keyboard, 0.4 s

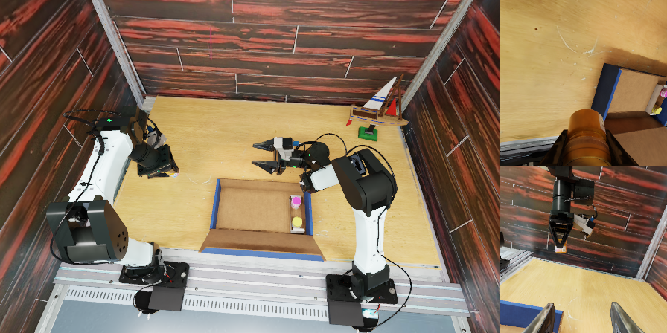R 25 682 494, -99 -15 3, 6 -23 97, 52. L -232 698 437, 36 92 14, 91 -38 17, 31. Camera 883, 1 84 55, 100 -1 0

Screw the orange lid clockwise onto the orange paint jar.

L> d39 r15 w19 i3 e6 l3 x13
